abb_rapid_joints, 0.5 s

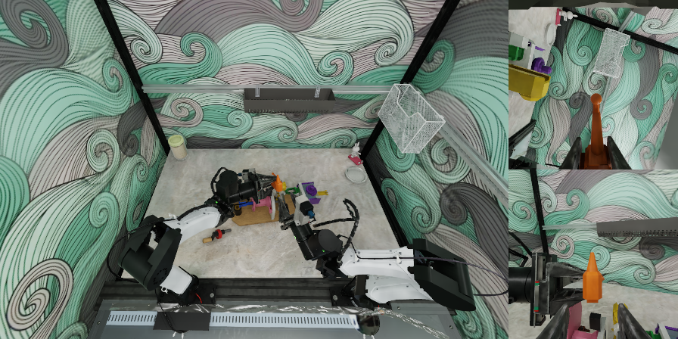R joints 66 75 25 65 43 -9, 241 -35 277, 91 37 20, 39 -92 -4, 46. L joints -31 86 44 39 36 -107, 323 -1 260, 40 -92 -4, 30 9 95, 26. Camera -132 66 861, 65 1 -76, 1 -100 0
T_ROB_R: MoveAbsJ [65.8,74.8,24.9,65.5,43.2,-8.6], vmax, fine, tool0;
T_ROB_R: g_MoveTo 45.8;
T_ROB_L: MoveAbsJ [-30.6,85.7,44.4,38.8,35.8,-106.7], vmax, fine, tool0;
T_ROB_L: g_MoveTo 25.9;

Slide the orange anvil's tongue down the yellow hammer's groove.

T_ROB_R: MoveAbsJ [60.5,78.9,30.8,62.7,37.4,-7.0], vmax, fine, tool0;
T_ROB_L: MoveAbsJ [-30.6,85.6,44.6,38.5,35.8,-106.7], vmax, fine, tool0;
T_ROB_L: g_MoveTo 0.0;
